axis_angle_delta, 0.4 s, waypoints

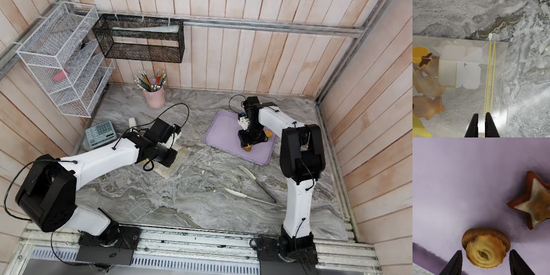R 412 -186 30, 6 3 -100, 39 -92 0, 49. L 292 137 88, 38 -18 -91, -45 -90 -1, 7. Camera -113 -22 842, 56 2 -83, 7 -100 2

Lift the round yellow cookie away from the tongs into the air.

right position: 0.4 -0.5 4.5; rotation: -0.40 0.85 -0.35 0.3; gripper: 4.8
left position: 0.0 -0.4 0.2; rotation: -0.02 0.51 -0.86 2.1; gripper: 0.6
